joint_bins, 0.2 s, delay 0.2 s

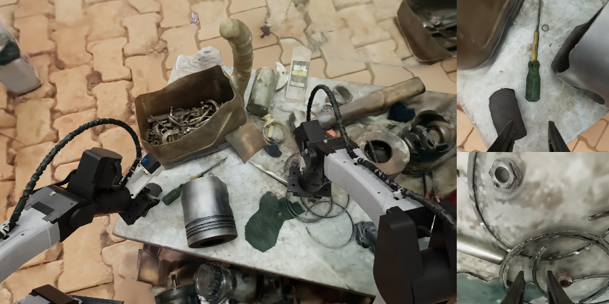R joints 19 113 77 -53 0 21, 343 -199 19, 2 1 -100, -4 -100 -1, 25. L joints -19 73 42 -29 15 15, 269 175 88, 37 -41 -83, -64 -76 9, 35. Camera 61 -34 776, 45 5 -89, 10 -99 0

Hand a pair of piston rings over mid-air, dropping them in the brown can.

128 128 128 128 128 128 0 102 127 131 158 122 60 111
